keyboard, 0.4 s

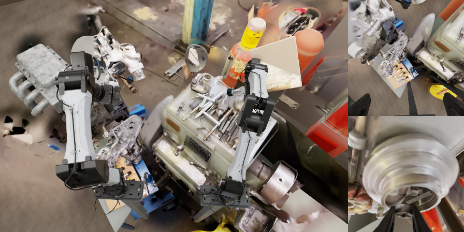R 414 865 625, 32 95 2, 19 -9 98, 24. L -252 639 470, 4 90 44, 100 -1 -8, 95. Camera 952, 1 85 52, 100 -1 0

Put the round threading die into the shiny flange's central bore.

R> d1 s1 z15
